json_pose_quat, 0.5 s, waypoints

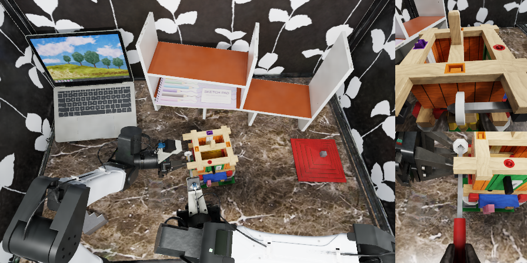R 178 37 150, 72 8 -69, 12 -99 1, 12. L 321 60 120, 14 -96 -26, -99 -13 -6, 32. Camera 22 40 818, 49 -2 -87, -3 -100 1
{"right": {"position": [0.178, 0.037, 0.150], "rotation": [0.020, -0.918, -0.059, -0.391], "gripper": 0.012}, "left": {"position": [0.321, 0.060, 0.120], "rotation": [0.383, 0.584, -0.539, 0.471], "gripper": 0.032}}

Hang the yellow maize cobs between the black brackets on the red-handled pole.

{"right": {"position": [0.196, 0.040, 0.151], "rotation": [0.018, -0.920, -0.056, -0.388], "gripper": 0.000}, "left": {"rotation": [0.384, 0.584, -0.539, 0.471], "gripper": 0.018}}
